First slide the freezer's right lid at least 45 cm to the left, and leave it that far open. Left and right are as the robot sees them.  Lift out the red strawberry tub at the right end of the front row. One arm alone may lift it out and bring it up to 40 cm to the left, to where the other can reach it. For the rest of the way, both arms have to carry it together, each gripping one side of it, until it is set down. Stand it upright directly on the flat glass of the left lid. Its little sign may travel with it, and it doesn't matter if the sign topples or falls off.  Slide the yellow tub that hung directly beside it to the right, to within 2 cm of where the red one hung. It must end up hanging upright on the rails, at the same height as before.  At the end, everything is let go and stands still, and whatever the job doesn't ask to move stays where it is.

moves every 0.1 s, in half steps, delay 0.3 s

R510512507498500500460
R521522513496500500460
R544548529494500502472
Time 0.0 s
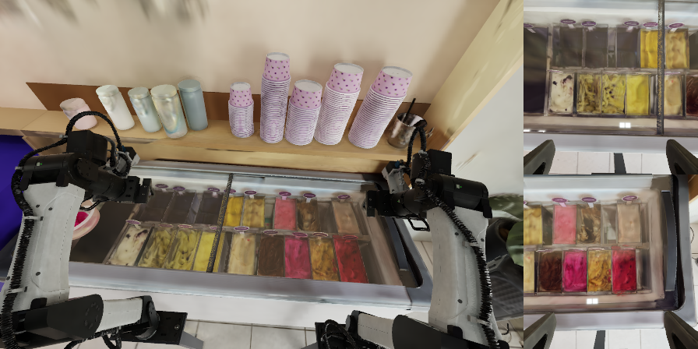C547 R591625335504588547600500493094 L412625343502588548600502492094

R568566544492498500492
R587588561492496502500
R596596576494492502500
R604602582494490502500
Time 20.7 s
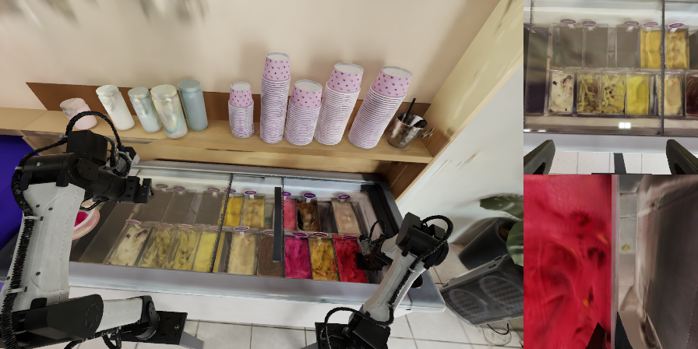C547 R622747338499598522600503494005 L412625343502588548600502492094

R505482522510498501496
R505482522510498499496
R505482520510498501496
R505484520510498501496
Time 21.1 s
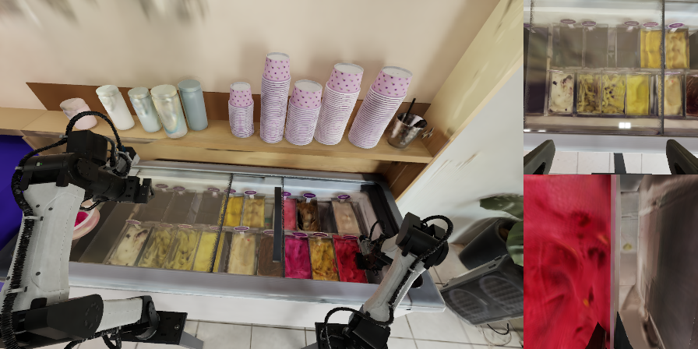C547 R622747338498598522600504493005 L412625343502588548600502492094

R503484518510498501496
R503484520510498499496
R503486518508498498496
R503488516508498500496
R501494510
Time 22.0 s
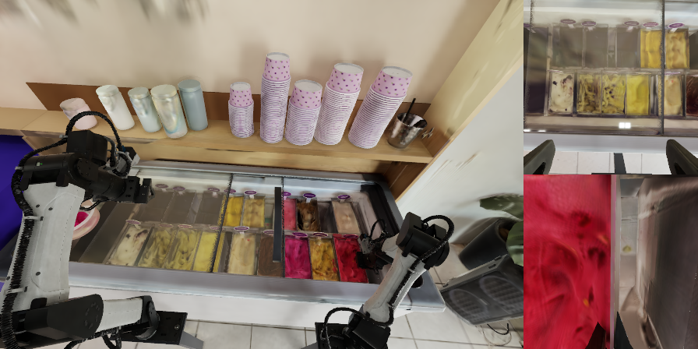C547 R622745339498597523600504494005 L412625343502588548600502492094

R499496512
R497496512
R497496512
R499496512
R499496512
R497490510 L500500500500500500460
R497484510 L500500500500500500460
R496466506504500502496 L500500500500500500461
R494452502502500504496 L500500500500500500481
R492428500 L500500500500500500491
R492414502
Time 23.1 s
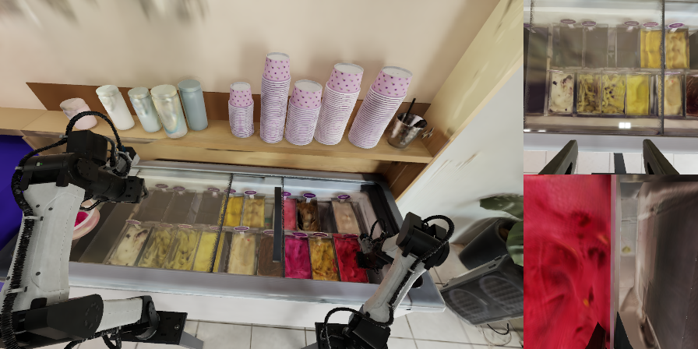C547 R622745339498597523600503495005 L412625343502588548600502492050

R490404503
R490400505502502506496
R490398507502502506496
R489398509502504508496
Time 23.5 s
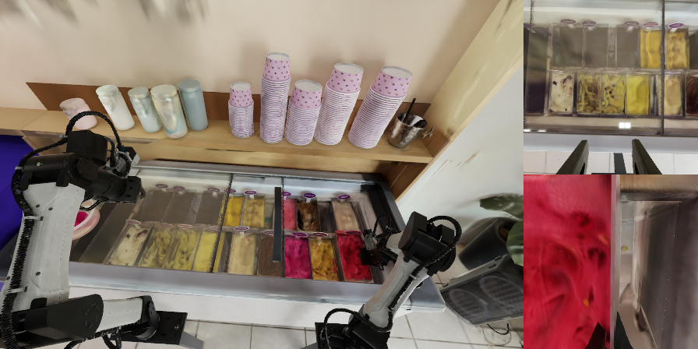C547 R623734339499597523600502496005 L412625343502588548600502492037

R491398512502502508496
R493396514500502508496
R493390516500502508496
R495384518500502508496
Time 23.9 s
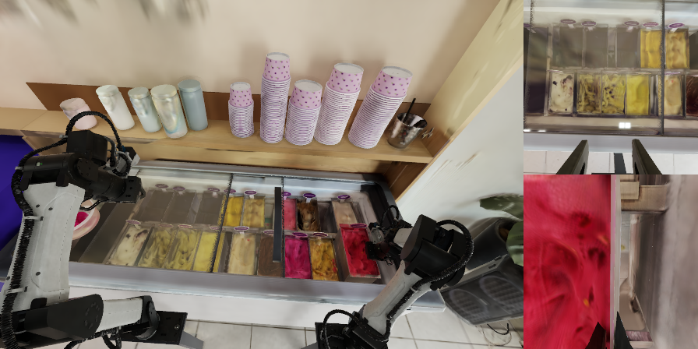C547 R623718339500597524600502495005 L412625343502588548600502492037

R495374518500502508496 L512502499
R493370514498502508496 L522504497
R488368507495502510496 L544508496502498500500
R484370501491504512496 L562512494504498500500
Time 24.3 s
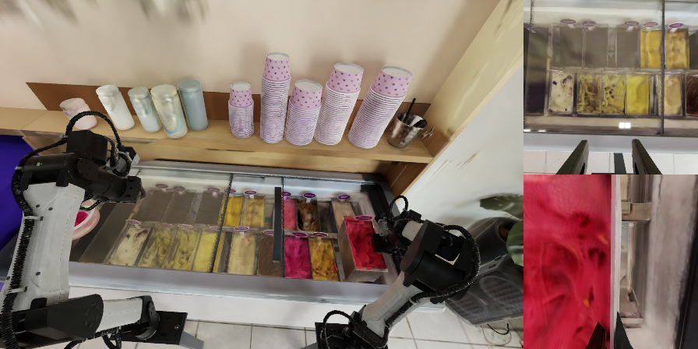C547 R624703340499597525600502496005 L412625343502588548600502492037

R478370497489504511496 L583510491510496501500
R476368495489502511496 L591506491514492501500
R460370494491502512496 L594506495516488501500
R446370493491504510496 L594508499516484499500
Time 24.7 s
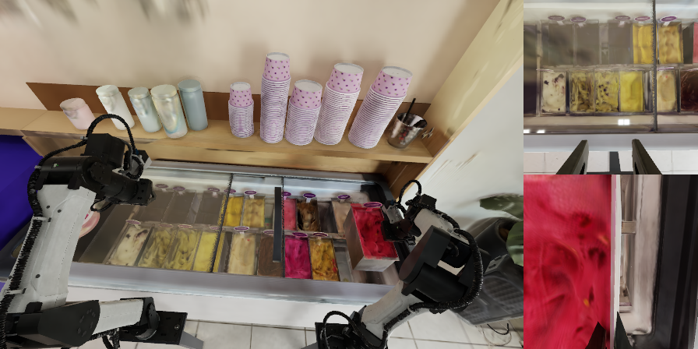C547 R626684343500597526600501495005 L421628342505589546599501488037

R414392491493504510496 L592510503516482499500
R388414490492504508496 L592510505516480499500
R371448485491504510496 L594510507516480499500
R367472480487506509496 L598516511514480499500
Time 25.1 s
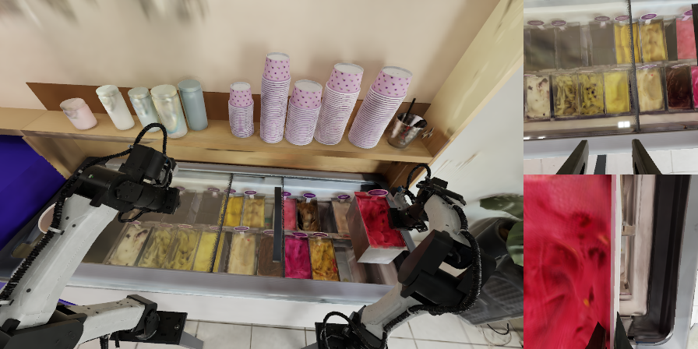C547 R621665345499597526600502496005 L442631338506587549598503483037

R375490481490510507496 L598520511514480501500
R387504484488514503496 L600518512514480499500
R397510488488516499496 L602512510516482499500
R404508497492518496496 L603504512518482497500
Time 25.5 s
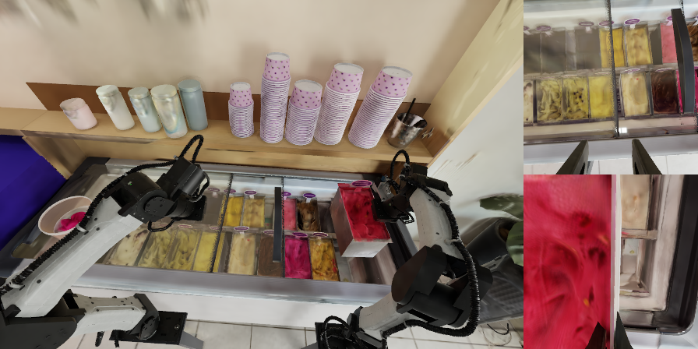C547 R599656345494596526600506501005 L460634337505585552599504484037

R408506505496518494496 L605498512520484495500
R409500511500518494496 L607498512520486493500
R407498517502518494496 L608500510518486495500
R407496521504518492496 L608502508518488495500
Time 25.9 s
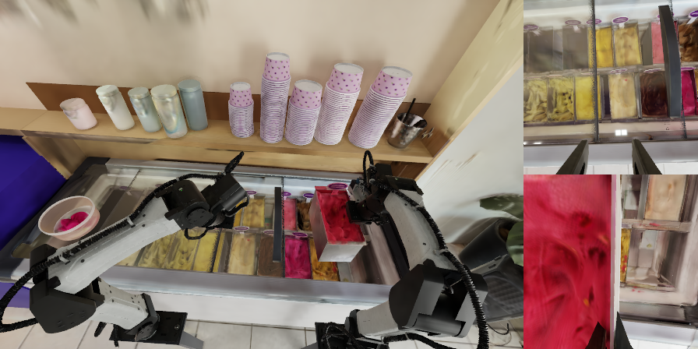C547 R578658342493598521600507502005 L478639335503584555599506485037

R405496523504518492496 L598502508518488497500
R406496529507518490496 L584502507516490499500
R414498533509518490496 L562498507514490499500
R419498544511518489496 L542496508512492501500
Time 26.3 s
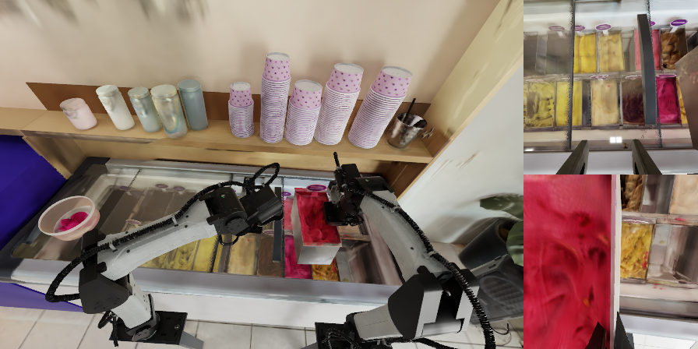C547 R559658340492598519600508502005 L497642335503581559599505487037

R435500554513520487496 L520496505510492503500
R444500565515520487496 L510496505510494505500
R460496574519518487496 L502496504508494506500
R472492577523516487496 L498498504508496506500
